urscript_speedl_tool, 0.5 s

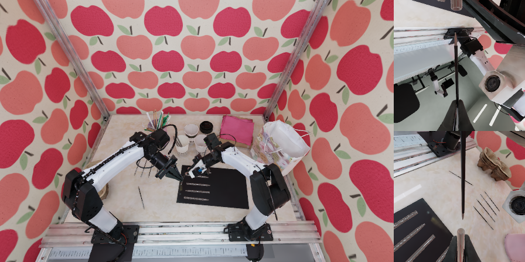R -32 747 348, -81 52 -26, -54 -50 68, 7. L -59 660 278, 75 47 -47, 66 -51 55, 2. Camera 890, 1 78 63, 100 -1 0

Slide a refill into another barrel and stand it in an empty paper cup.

speedl(in_tool([0.014, 0.000, -0.002, -0.01, -0.01, 0.00]), a=5) # right
rq_move(255) # right
speedl(in_tool([-0.003, 0.001, -0.001, 0.00, -0.01, -0.01]), a=5) # left
rq_move(255) # left
